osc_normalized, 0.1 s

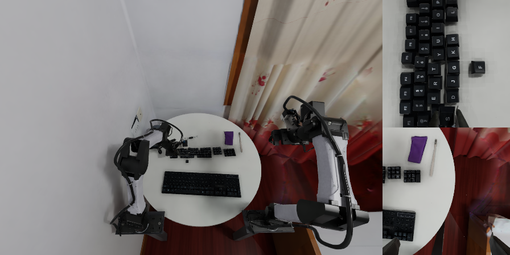R 275 -347 319, 46 2 -89, 3 -100 -1, 92. L 383 146 42, 3 -50 -87, -100 0 -3, 16. Camera -127 53 883, 65 1 -76, -1 -100 -2

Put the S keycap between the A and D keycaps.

[0.000, 0.000, 0.000, 0.000, 0.000, 0.000, -1.00, 0.003, -0.002, 0.004, 0.000, 0.000, 0.000, 0.75]
